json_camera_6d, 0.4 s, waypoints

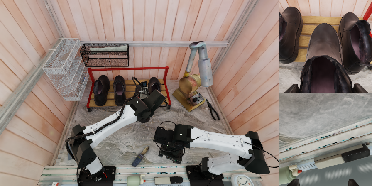R 148 340 680, -8 75 66, 93 29 -22, 60. L 24 34 746, -6 -26 96, 100 -7 4, 68. Camera 871, 1 -64 -77
{"right": {"position": [0.148, 0.340, 0.680], "rotation": [0.353, -0.593, 0.724, 0.932, 0.291, -0.216], "gripper": 0.060}, "left": {"position": [0.024, 0.034, 0.746], "rotation": [-0.060, -0.964, -0.260, 0.997, -0.072, 0.038], "gripper": 0.068}}

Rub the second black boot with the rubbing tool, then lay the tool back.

{"right": {"position": [0.148, 0.340, 0.680], "rotation": [0.353, -0.593, 0.724, 0.932, 0.291, -0.216], "gripper": 0.060}, "left": {"position": [0.008, 0.019, 0.740], "rotation": [-0.062, -0.932, -0.357, 0.987, -0.111, 0.118], "gripper": 0.028}}
